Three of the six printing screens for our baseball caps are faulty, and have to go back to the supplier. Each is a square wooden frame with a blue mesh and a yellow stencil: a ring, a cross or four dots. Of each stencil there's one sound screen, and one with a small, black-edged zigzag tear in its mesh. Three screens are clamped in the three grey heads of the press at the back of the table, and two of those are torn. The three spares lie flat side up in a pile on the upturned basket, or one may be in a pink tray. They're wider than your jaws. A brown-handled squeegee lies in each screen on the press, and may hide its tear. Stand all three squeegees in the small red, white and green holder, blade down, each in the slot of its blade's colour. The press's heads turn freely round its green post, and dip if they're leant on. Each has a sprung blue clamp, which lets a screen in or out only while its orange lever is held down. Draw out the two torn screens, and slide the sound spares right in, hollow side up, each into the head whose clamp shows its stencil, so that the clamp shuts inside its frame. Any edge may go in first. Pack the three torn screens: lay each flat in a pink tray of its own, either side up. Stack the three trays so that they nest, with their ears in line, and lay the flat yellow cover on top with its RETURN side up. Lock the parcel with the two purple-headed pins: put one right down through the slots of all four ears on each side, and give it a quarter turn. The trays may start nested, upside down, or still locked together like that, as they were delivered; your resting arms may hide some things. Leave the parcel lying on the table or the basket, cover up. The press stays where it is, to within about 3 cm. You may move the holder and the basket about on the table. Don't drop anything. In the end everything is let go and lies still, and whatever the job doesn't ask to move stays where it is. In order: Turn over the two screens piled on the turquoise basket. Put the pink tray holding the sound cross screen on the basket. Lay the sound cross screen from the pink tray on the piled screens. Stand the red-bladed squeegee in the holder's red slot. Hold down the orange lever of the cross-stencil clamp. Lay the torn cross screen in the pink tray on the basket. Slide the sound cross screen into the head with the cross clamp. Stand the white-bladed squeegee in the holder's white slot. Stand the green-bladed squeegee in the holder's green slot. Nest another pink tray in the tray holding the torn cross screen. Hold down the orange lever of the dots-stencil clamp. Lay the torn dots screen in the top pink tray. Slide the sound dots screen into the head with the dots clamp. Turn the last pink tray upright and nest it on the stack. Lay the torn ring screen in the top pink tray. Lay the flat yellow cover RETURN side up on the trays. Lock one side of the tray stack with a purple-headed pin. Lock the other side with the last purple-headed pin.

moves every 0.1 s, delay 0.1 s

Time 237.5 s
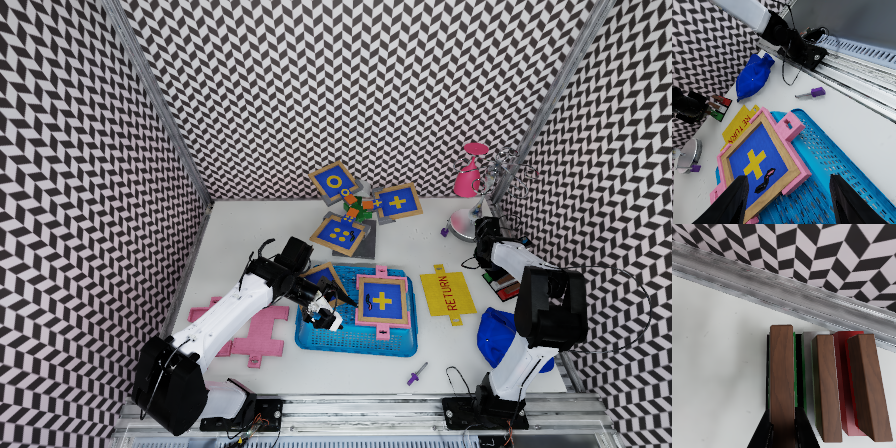C551 R627711375557580521536500407014 L506675323583551476447555435060

R499507499
R499509498
R499511498
R499511498
R500511497
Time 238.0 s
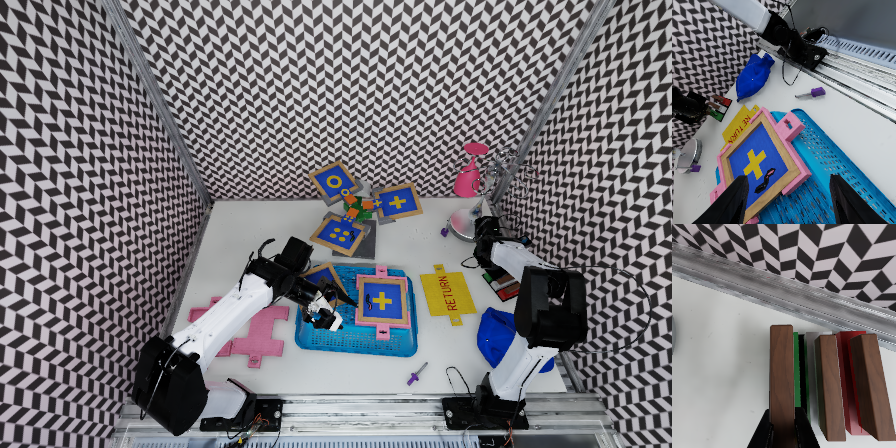C551 R627711376557579522536501407014 L506675323583551476447555435060

R500512496
R500512496
R500512495
R499512495497501501490
